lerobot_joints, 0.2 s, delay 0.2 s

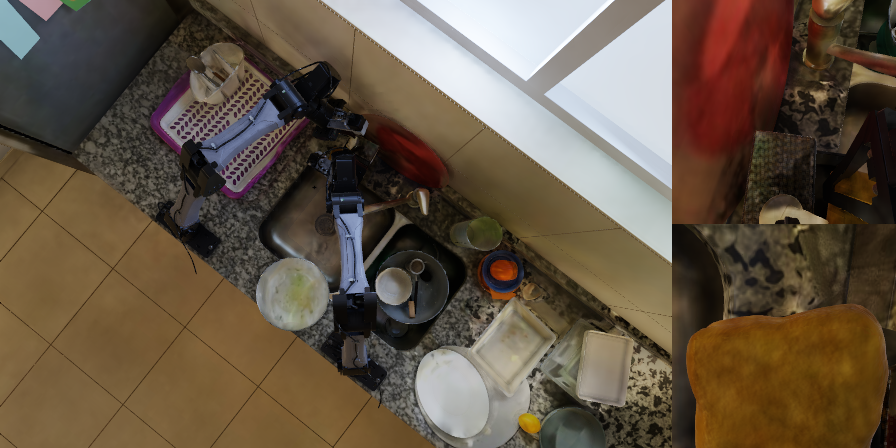R joints 42 124 106 -40 8 -60, 422 37 251, 47 24 -85, 86 9 50, 50. L joints -14 125 124 -59 41 49, 475 77 350, 19 -72 -67, -97 -26 1, 0. Camera 208 -82 1473, 6 4 -100, 62 -79 0
{"right_j1.pos": 41.6, "right_j2.pos": 124.2, "right_j3.pos": 105.8, "right_j4.pos": -39.9, "right_j5.pos": 8.0, "right_j6.pos": -59.7, "right_grip.pos": 54, "left_j1.pos": -14.5, "left_j2.pos": 125.3, "left_j3.pos": 124.1, "left_j4.pos": -59.4, "left_j5.pos": 41.0, "left_j6.pos": 49.2, "left_grip.pos": 0}

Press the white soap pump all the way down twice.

{"right_j1.pos": 41.4, "right_j2.pos": 124.7, "right_j3.pos": 106.4, "right_j4.pos": -39.4, "right_j5.pos": 8.7, "right_j6.pos": -59.7, "right_grip.pos": 11, "left_j1.pos": -14.7, "left_j2.pos": 126.1, "left_j3.pos": 122.9, "left_j4.pos": -57.7, "left_j5.pos": 40.4, "left_j6.pos": 48.2, "left_grip.pos": 0}
